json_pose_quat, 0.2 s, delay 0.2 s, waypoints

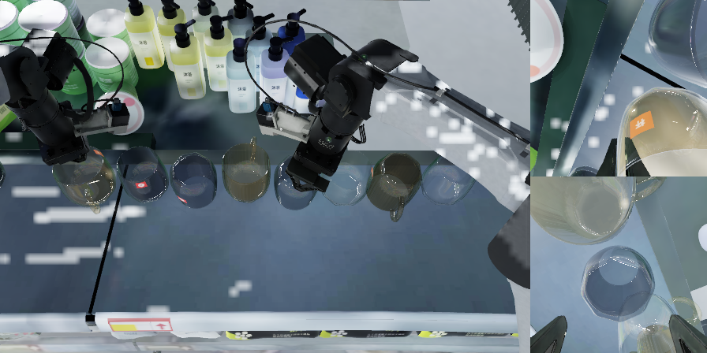R 352 -93 119, 6 17 -98, 90 -43 -2, 92. L 390 319 86, 8 -1 -100, -91 -42 -7, 9. Camera -6 -1 709, 49 -2 -87, -1 -100 2
{"right": {"position": [0.352, -0.093, 0.119], "rotation": [0.056, -0.841, -0.533, -0.073], "gripper": 0.092}, "left": {"position": [0.390, 0.319, 0.086], "rotation": [0.020, -0.841, 0.539, -0.038], "gripper": 0.009}}

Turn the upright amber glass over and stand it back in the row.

{"right": {"position": [0.352, -0.093, 0.118], "rotation": [0.056, -0.839, -0.535, -0.079]}, "left": {"rotation": [0.012, -0.842, 0.536, -0.056], "gripper": 0.000}}
